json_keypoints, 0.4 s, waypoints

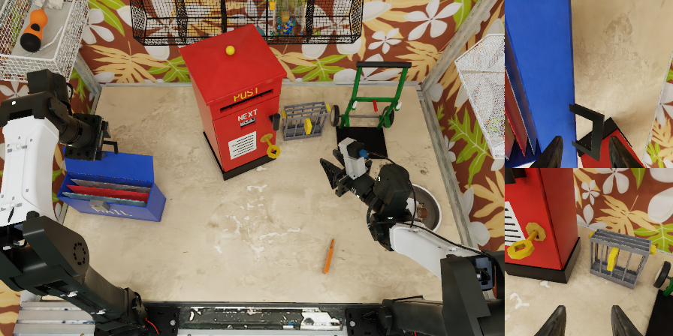R 379 -175 150, 79 57 -23, 58 -81 0, 40. L 388 388 202, 31 -5 -95, 94 -11 31, 44. Camera -5 10 855, 45 2 -89, 1 -100 -2
{"right": {"points": [283.5, -243.1, 177.1, 361.0, -150.7, 149.9, 396.1, -199.7, 149.8]}, "left": {"points": [350.8, 394.3, 316.0, 418.1, 384.7, 212.1, 357.9, 392.0, 192.1]}}

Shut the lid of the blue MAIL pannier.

{"right": {"points": [283.5, -242.8, 176.7, 361.5, -150.9, 149.0, 396.0, -199.5, 149.3]}, "left": {"points": [351.0, 396.4, 309.6, 417.7, 386.9, 205.4, 357.7, 394.5, 185.7]}}
